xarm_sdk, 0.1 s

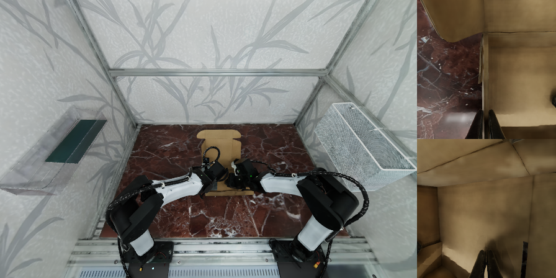R 297 -40 16, 29 54 -79, 2 -83 -56, 0. L 288 70 49, 46 1 -89, 0 -100 0, 8. Camera -49 60 798, 64 0 -77, -1 -100 0
right.set_servo_cartesian([297.1, -40.2, 15.8, -144.8, -14.3, -8.5])
right.set_gripper_position(0)
left.set_servo_cartesian([287.8, 69.6, 49.1, -179.7, -27.6, 0.1])
left.set_gripper_position(74)

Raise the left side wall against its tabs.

right.set_servo_cartesian([285.5, -53.4, -4.0, -149.2, -11.3, -9.1])
left.set_servo_cartesian([286.0, 75.8, 47.1, -178.9, -27.3, 0.0])
left.set_gripper_position(63)
